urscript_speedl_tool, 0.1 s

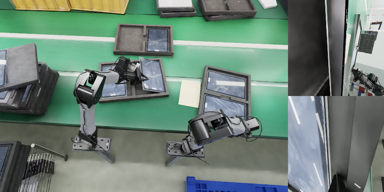R 468 935 313, 15 89 44, -24 46 -85, 0. L 25 887 594, 89 45 10, 44 -90 4, 9. Camera 963, 1 88 47, 100 -1 0

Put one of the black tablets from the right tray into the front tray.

speedl(in_tool([-0.007, -0.012, 0.007, 0.34, -0.03, -0.02]), a=5) # right
rq_move(255) # right
speedl(in_tool([0.000, 0.000, 0.000, 0.00, 0.00, 0.00]), a=5) # left
rq_move(255) # left
